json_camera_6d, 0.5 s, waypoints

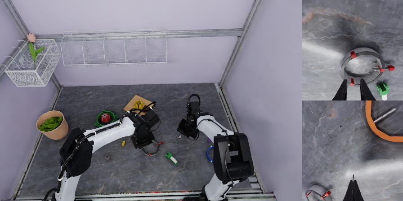R 170 176 939, -23 40 89, 87 49 0, 1. L -29 228 884, 13 58 80, 89 -42 16, 22. Camera 888, -1 -63 -78
{"right": {"position": [0.170, 0.176, 0.939], "rotation": [0.435, -0.773, 0.461, 0.871, 0.492, 0.002], "gripper": 0.001}, "left": {"position": [-0.029, 0.228, 0.884], "rotation": [-0.431, -0.695, 0.576, 0.892, -0.424, 0.157], "gripper": 0.022}}

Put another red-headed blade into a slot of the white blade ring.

{"right": {"position": [0.080, 0.073, 0.907], "rotation": [0.598, -0.680, 0.425, 0.491, 0.730, 0.476], "gripper": 0.000}, "left": {"position": [-0.009, 0.136, 0.881], "rotation": [-0.507, -0.582, 0.636, 0.563, -0.782, -0.267], "gripper": 0.030}}
